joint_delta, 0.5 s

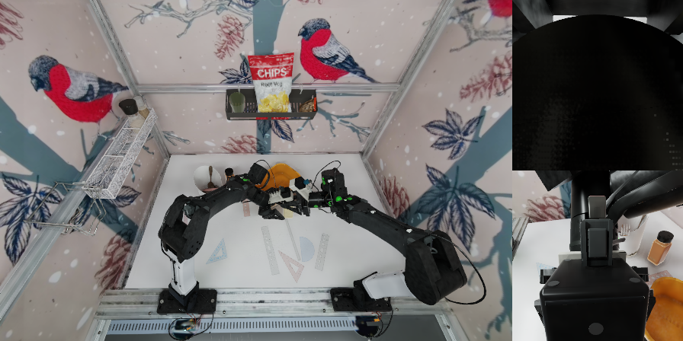R joints 22 80 49 -3 -53 -28, 290 -46 220, 17 93 -33, 98 -19 -3, 40. L joints -35 107 78 -33 46 52, 288 -42 151, -15 -78 -61, -98 18 2, 58. Camera -123 63 880, 65 -1 -76, -1 -100 0

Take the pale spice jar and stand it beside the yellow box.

R481497496499487490485 L508497495493506512517
